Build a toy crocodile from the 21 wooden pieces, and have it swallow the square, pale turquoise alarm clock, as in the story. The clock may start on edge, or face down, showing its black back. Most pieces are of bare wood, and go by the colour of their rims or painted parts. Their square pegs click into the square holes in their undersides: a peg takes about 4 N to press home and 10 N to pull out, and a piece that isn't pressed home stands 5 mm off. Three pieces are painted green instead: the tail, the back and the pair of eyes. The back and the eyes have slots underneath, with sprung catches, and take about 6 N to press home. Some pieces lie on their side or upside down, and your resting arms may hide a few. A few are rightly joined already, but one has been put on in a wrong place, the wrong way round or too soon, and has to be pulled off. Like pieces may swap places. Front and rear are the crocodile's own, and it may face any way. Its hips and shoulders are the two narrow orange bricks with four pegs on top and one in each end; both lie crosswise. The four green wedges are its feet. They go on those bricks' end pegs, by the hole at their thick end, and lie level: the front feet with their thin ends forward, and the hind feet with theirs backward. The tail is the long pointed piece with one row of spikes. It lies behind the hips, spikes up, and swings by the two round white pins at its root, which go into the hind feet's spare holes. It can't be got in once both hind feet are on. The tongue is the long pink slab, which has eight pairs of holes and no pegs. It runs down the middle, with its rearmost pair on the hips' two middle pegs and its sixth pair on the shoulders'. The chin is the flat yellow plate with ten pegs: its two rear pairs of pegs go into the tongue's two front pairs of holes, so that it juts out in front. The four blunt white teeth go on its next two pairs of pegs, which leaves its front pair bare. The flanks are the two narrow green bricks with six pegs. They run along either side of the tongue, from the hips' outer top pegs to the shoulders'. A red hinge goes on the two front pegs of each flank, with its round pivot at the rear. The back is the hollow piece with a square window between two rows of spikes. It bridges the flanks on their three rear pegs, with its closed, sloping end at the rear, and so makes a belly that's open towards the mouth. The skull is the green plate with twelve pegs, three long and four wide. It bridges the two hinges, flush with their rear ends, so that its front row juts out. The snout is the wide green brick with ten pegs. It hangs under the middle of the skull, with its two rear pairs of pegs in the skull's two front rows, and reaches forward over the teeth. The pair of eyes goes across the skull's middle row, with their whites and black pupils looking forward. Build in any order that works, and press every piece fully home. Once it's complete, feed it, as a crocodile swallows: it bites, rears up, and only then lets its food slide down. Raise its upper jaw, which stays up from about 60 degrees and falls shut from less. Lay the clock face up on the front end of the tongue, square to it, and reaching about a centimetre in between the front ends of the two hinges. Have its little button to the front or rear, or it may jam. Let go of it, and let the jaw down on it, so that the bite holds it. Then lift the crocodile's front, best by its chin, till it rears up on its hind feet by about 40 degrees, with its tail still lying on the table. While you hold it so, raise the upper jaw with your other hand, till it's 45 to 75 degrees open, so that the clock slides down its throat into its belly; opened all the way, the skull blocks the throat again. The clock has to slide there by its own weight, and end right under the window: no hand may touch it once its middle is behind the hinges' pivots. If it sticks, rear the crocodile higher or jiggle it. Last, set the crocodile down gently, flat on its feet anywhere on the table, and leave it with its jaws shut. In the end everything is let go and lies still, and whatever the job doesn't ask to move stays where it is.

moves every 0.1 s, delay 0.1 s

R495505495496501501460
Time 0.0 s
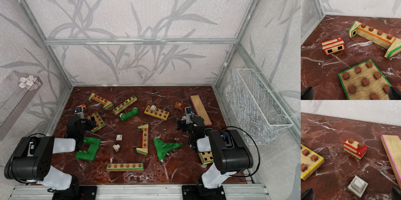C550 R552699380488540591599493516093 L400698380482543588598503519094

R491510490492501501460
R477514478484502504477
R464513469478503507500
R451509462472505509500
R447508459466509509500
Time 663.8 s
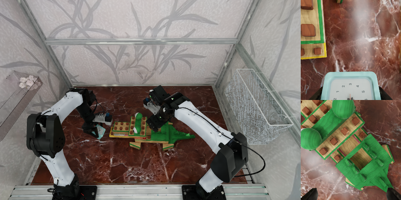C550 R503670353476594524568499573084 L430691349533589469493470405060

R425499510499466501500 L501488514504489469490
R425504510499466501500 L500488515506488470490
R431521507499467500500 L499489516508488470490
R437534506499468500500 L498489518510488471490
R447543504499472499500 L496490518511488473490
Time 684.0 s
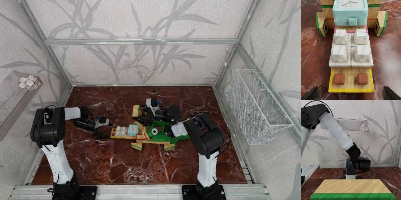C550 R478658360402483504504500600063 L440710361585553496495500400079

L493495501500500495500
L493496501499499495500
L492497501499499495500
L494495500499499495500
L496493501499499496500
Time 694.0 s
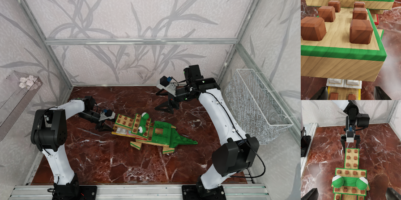C550 R505636359411546508509500600083 L449696363580559491490498401059

R500502502 L519441500503498497500
R500502501 L520441502503498496500
R500502501 L524440502504499495500
R500502501 L528437501505500494500
R500502501 L532436500506501494500
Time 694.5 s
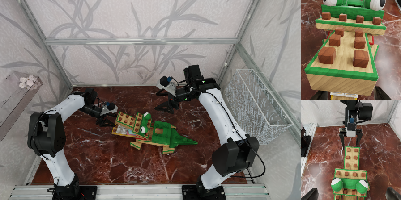C550 R505636359411546508509500600083 L454683363578561490492495400059

R500502501 L532437499506501493500
R500502501 L524449499505500493500
R500502501 L521454499505499493500
R500502501 L518457499505499493500
R500502501 L520455500506500493500
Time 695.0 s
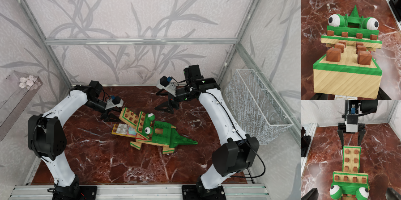C550 R505636359411546508509500600083 L462672363578561490492494401059

R500502501 L518456500507501493500
L515459500508500493500
L512462501508500494500
L511463501508500494500
L512462501509501494500
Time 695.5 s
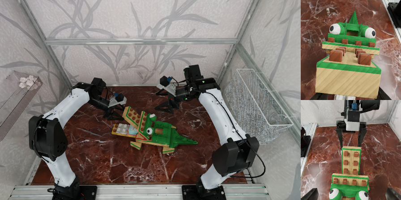C550 R505636359411546508509500600083 L467667362579561489492492401059

L511464501509501493500
L510465501508500494500
L510465501508500494500
L509466501509501494500
L507468501509501493500
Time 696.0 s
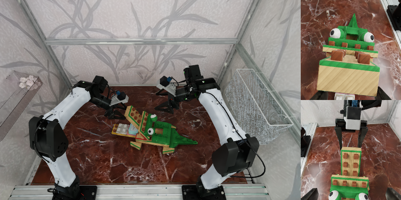C550 R505636359411546508509500600083 L469664362578561489492492401059

L505471501509501493500
L505471501509501493500
L505471502509501493500
L505471502509501493500
L505473502508501494500
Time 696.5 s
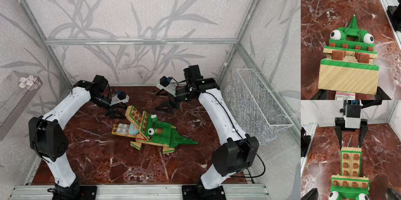C550 R505636359411546508509500600083 L470663362579561489492493401059

L504478501506501494500
L504488501503501496500
L501500500
L500506501
L499507501
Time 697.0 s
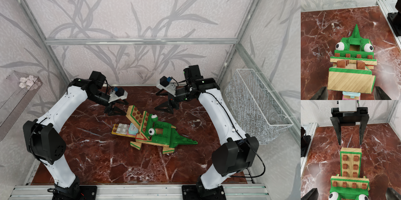C550 R505636359411546508509500600083 L471655362582556493491501400059

L499507501
L499507501
L499507501
L499507501
L499507501
L499506501
L499505501
L499503500
L499502500
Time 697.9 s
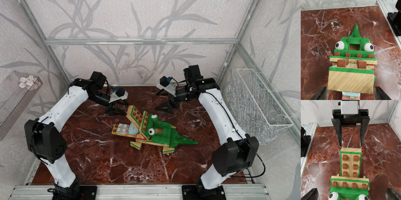C550 R505636359411546508509500600083 L471656362582557492491500400059

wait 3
R495503504502500499500 L496500498
R491507507505501499500 L494498497499499501500
R480516509506503499500 L488494497498499501500
R472523509506504500500 L483489497
R476513508507505501500 L484487499
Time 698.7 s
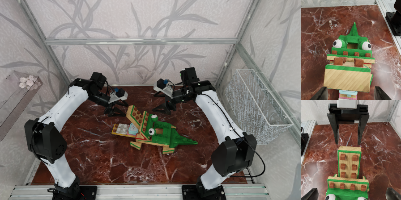C550 R502643360412547508509500600083 L470656361581558491491496400059

R478507505506506502500 L481487502502500499528
R479505502504507504500 L479490503502501499528
R477510497501507504500 L476490504502501499516
R473511500501506504500 L476504506503502500500
R471507506503506505500 L477518505504503500500
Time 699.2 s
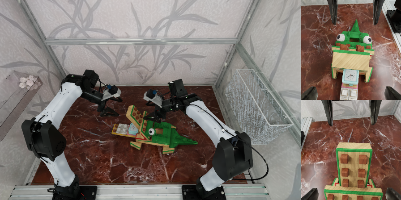C550 R492656358413549509512503599083 L462653363581559493493498400086

R470503511505507506500 L479530505504503500500
R479499511505506505500 L479539505502503501500
R488495512504505504500 L479541507503504501500
R496492511504504503500 L480540508505504501500
R498491508503503502500 L479540508505504500500
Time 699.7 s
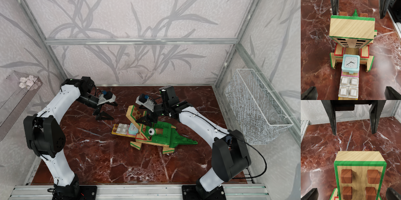C550 R483660358412546512515502599083 L454666364580560490490497401086

R499493506502503502500 L478540507505503500500
R499494505502502501500 L479539507504503500500
R500495504 L479540507504504500500
R500496502 L479541507504504499500
R500497501 L479541506504504499500
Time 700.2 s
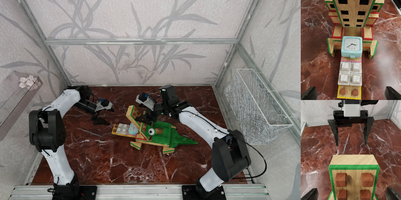C550 R483659360412544515517501599083 L446681367579560489487498401086

R500497501 L478541504503503498500
R500497500 L479539503503503498500
R500497500 L481535502502503498500
R500497500 L486527501502503498500
R500497500 L493522500502502499500
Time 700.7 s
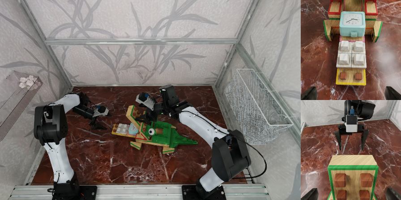C550 R483659360412544515517501598083 L439697368580558487485498401086

R500498500 L497519499
R500497500 L499518498
R500498500 L500517499501501499500
R500498500 L500515499
R500498500 L500513499
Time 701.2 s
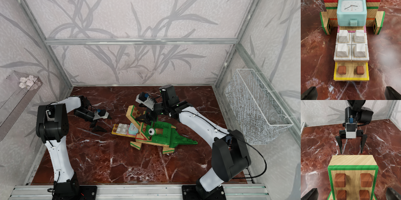C550 R483659360412544515517500598083 L438704369580558487484500401086

R500498500 L500512498
L501512497
L501512497
L500509497
L500506498
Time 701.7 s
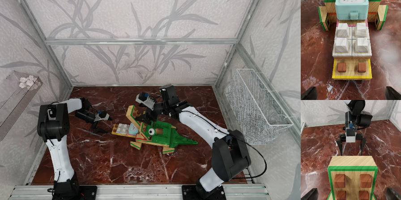C550 R483658360412544515517500598083 L438708369580558487483501401086

L500503498
L500502497
L500502497
L500502497
L500502497
L500501497
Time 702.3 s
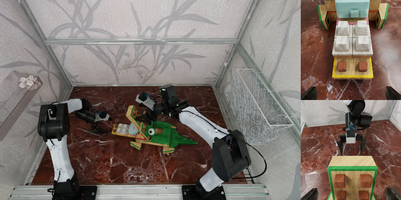C550 R483658360412544515517500598083 L438709369580558487483501401086

L500500498
hold
hold
hold
hold
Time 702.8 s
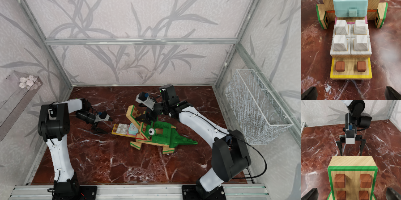C550 R483658360412544515517500598083 L438709368580558487483501401086

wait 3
R496501500
R491503501
R483506503
R477510505
R474513507
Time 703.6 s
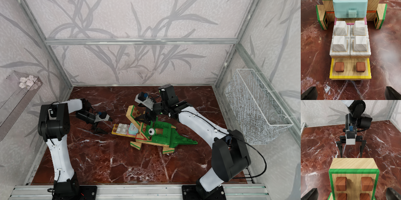C550 R481658360411544515517499599083 L438709368580558486483500401086

R475516509
R482513510
R486508509
R491505508
R493505506
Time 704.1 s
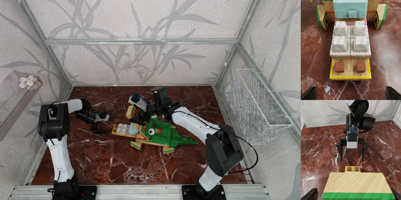C550 R474661361412544515516500599083 L438709368581558486483500401086

R494506505
R495507505
R495507504499501500495
R495508504499501500495
R496507503499501500495
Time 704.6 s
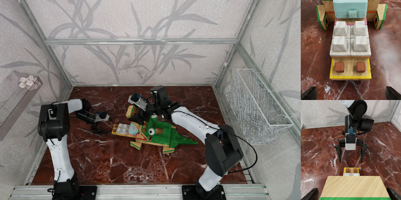C550 R474661362411544516517499599080 L438709368581558486483500401086

R498504502499501500495
R499502501500501500495
R500501500500500500495
R500502499500500500495
R501502499499500500495
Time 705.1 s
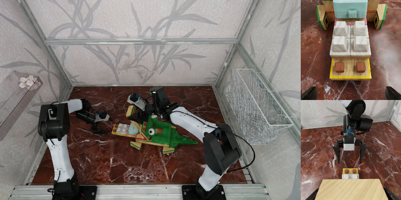C550 R473662363411543517518499598071 L438709368581558486483500401086

R501503499499500500495
R501503499499500499495
R501503499499500499495
R501503499499500499495
R502503500499500500495
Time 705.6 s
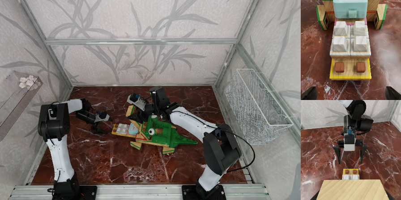C550 R472662362411543516518500598063 L438709368581558486483500401086

R502503500500500500495
R501503499500500500495
R497504499499499498508
R495506500499500496500
R488511502498500492500
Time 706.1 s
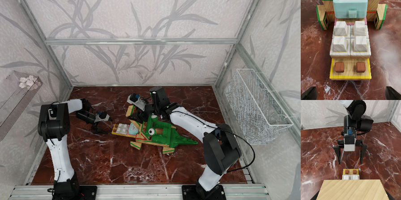C550 R472662362411543516518499598063 L438709368581558486483500401086

R481517504497501487500
R475524505497501483500
R474528505497501480500
R476531505497501479500
R479531504497501479500
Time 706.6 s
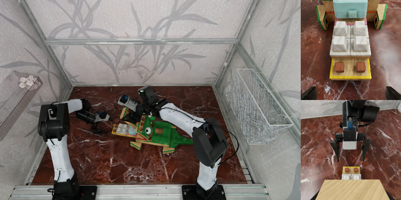C550 R463670364419557514518501598063 L438709368581558486483500401086

R488522502498501484500
R493519502498501486500
R495517501498501487500
R495518501498501487500
R496516501499501489500
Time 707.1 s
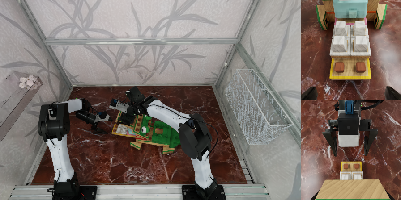C550 R457679365431572512518500598063 L438709368581558486483500401086

R498514501499501491500
R499512500499500492500
R499511501499500492500
R499511500499501492500
R500510500499501493500
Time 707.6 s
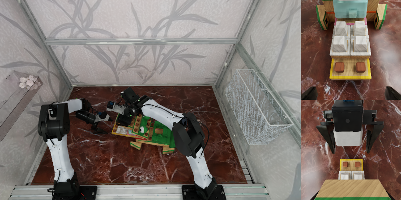C550 R455684366438578511518501598063 L438709368581558486483500401086

R500509500499501493500
R500509500499500493500
R501507500499500494500
R502504500500500496500
R503502500
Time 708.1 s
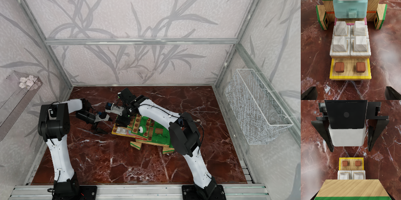C550 R454687366442581510518501598063 L438709368581558486483500401086

R503501500
R503502500
R503502500
R503502500
R502501499
R502501499
R502500499
R502500499
R502500499
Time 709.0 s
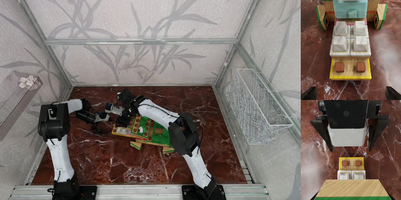C550 R454687366443581510518500598063 L438709368581558486483500401086

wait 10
R501499499500500499520
R501499500500500499520
R497497501500500502512
R491492504501500505500
R490492504502500506500
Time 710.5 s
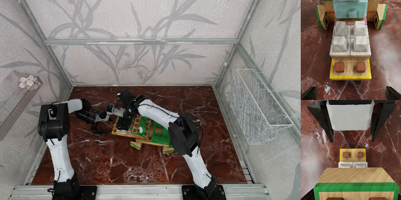C550 R457689364448585509518501598082 L438709368581558486483500401086

R490492504502500506500
R492494503501500505500
R495496501500500504500
R497498499
R499499498
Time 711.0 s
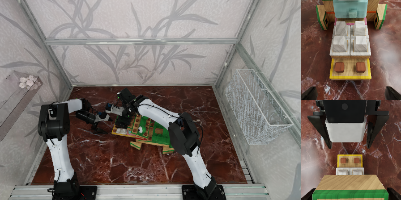C550 R454687366445583511518499598082 L438709368581558486483500401086

R500501498
R502502498
R502502498
R502502498
R502501498
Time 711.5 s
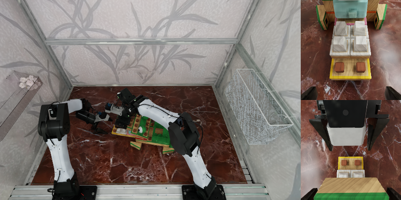C550 R454687366444582510518500598082 L438709368581558486483500401086

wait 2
R500497500
R500497500
R500497500
R503495500500500499500
R505492499
R510485497
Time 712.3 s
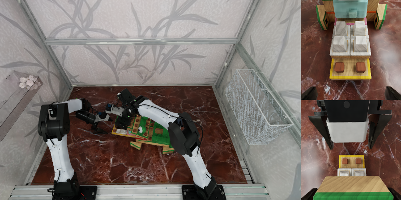C550 R454688365444583509518501598082 L438709368581558486483500401086

R513477496500500500500
R520467494500499502500 L503502499
R526463494499499504500 L507504499
R526470496498498504500 L507505499500500499500
R529474494498498505500 L511507499
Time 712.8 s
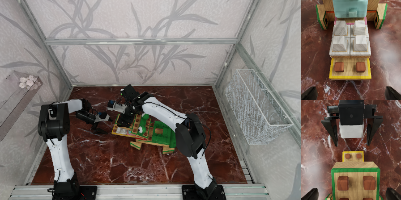C550 R460678364442581510519501598082 L438709368581558486483500401086

R530478492497497506500 L514508500
R533478489497496508500 L517510499
R523480493498496507500 L514508501
R523478493499496509500 L513507502
R523477492500496510500 L512507502
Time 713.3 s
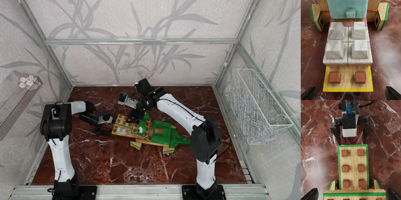C550 R472667362435575509519505598082 L442712367580558486482500402086

R530476490499496511500 L513508501
R522478495501497509500 L511506501
R522475495502496510500 L509504502
R523477492502496510500 L507504502
R529477490501496511500 L507504501
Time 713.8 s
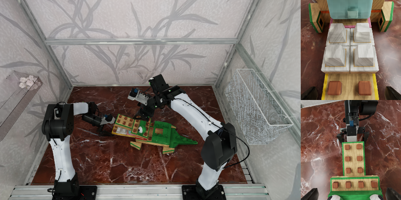C550 R481658360427568510519507598082 L445714367580558486483500402086

R523480493502497509500 L506503500
R523479494503497509500 L505502500
R525480494504497508500 L504501500
R529481495504498508500 L504501500
R525484497504499507500 L504501500
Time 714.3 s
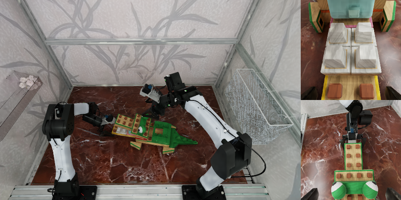C550 R494647359419557513519505598082 L446715367580558487483501401086

R519485494503497506500 L503501500
R515488493502496505500 L502500500
R515490495501497504500
R513490495501497504500
R510490494501497503500
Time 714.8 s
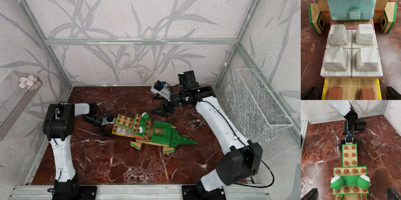C550 R502641358415551516520502598082 L447715367581557487483501401086

R508491495501497503500
R507491496501497503500
R507490498502498503500
R507489498502498502500
R507488498503498502500
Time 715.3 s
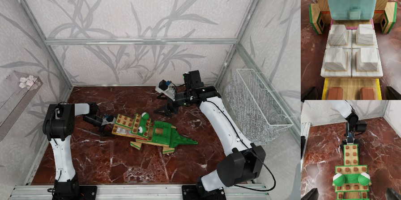C550 R506639357414548516520503598082 L447715367581557487484501401086

R505490498502498502500
R503493498502498502500 L500500500500501500472
R501495498 L500500500500501500471
R500495499 L500500500500501500484
R501496500 L500500500500501500495
